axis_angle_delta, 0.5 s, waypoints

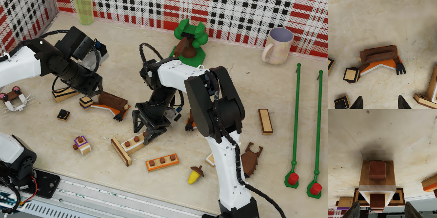R 209 18 48, -40 31 -86, -63 -77 1, 53. L 265 179 155, 46 -18 -87, -33 -94 2, 44. Camera -397 -216 952, 62 17 -77, 27 -96 0

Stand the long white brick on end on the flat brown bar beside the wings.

right position: -0.5 0.9 -2.0; rotation: 0.64 -0.48 -0.60 1.4; gripper: 5.3
left position: 0.0 0.0 0.0; gripper: 4.4
